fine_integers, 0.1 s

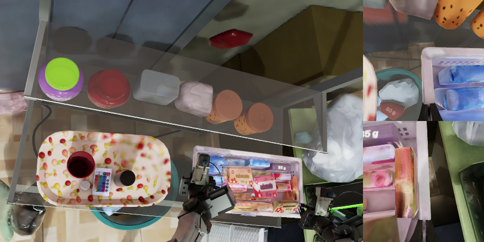R 323 -600 105, 52 1 -85, 0 -100 -1, 5. L 396 -210 64, 70 -17 -70, 1 -97 24, 5. Camera 261 245 1071, 26 -35 -90, 10 -92 39
32332,-60018,10500,-30107,-3,-8444,521,39554,-21047,6363,27063,1380,10971,512

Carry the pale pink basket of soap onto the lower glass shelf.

31197,-58974,7763,-29732,98,-7689,0,38351,-19119,4190,28160,799,11175,0
